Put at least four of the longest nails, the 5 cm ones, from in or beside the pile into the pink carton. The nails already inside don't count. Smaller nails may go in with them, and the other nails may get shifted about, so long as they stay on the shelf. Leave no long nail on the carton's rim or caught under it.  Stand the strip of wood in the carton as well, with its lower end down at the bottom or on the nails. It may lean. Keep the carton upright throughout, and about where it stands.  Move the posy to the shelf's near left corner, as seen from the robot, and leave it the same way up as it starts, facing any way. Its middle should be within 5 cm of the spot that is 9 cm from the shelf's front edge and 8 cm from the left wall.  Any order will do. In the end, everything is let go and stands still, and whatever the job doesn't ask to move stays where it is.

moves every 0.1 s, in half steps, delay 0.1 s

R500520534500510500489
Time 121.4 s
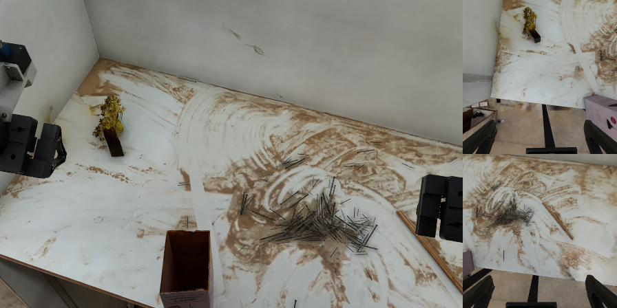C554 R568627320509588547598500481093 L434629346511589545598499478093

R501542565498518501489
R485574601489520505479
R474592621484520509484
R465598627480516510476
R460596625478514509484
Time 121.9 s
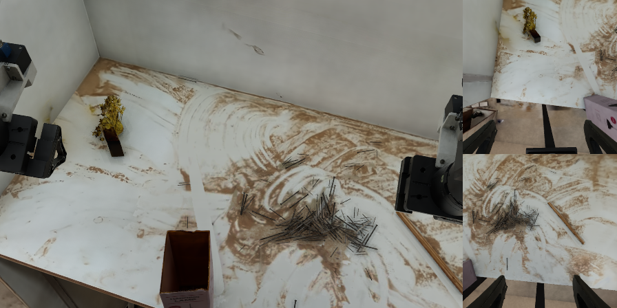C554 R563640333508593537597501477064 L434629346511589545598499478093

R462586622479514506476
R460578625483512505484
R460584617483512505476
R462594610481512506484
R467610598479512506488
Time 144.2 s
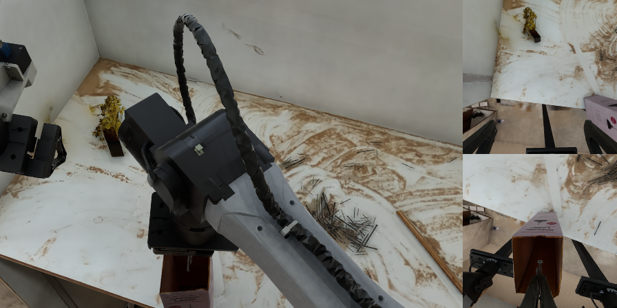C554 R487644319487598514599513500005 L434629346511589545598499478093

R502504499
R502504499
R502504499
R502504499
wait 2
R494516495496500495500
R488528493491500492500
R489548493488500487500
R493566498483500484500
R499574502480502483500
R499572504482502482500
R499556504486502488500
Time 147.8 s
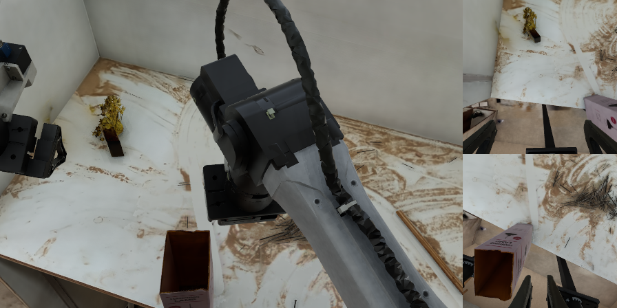C554 R507640330491598519599506515018 L434629346511589545598499478093

R622562559488462489500
R620572566488464489500
R618580565486466489505
R617580563486466489505
R616580559485466492506
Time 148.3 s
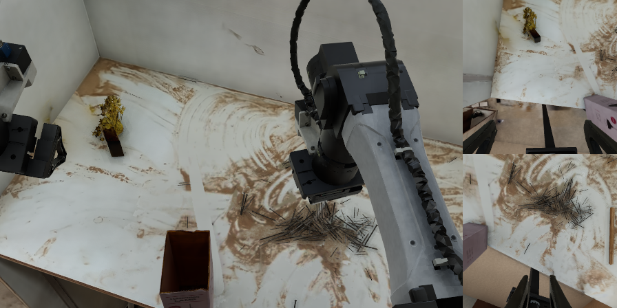C554 R535654342497600508597501525024 L434629346511589545598499478093

R619578560487468491500
R619576560487470491500
R617576556487470491500
R615582555485470492500
R614586551485470492500
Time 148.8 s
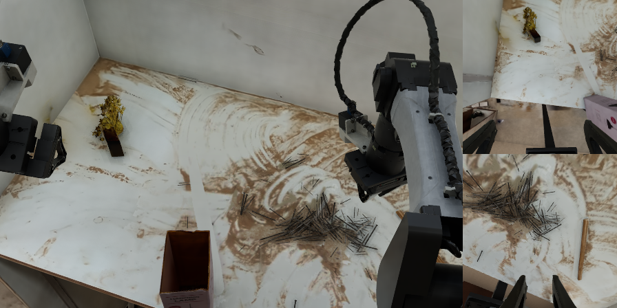C554 R560672354502600496593500536028 L434629346511589545598499478093

R610596552487474491500
R605602550489476493500
R570596525489484497500
R538588501485492500500
R509550489490494501500
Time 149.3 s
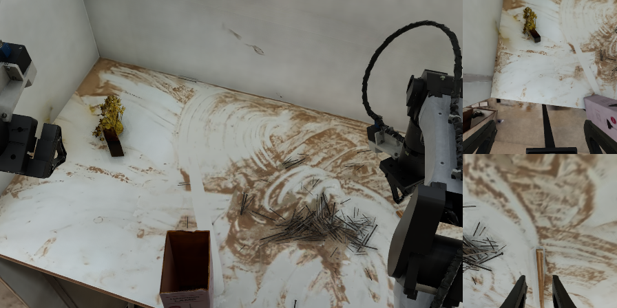C554 R581694364506599489590499543028 L434629346511589545598499478093

R498522494494494502500
R494510495497494503500
R493504498499494502500
R493504498499494502500
R494504495496494501500
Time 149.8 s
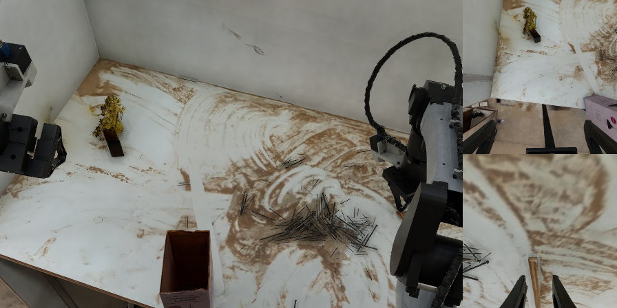C554 R582698363506599487590500544028 L434629346511589545598499478093

R494502495
R494500495
R494500495
R494500495
R497500497
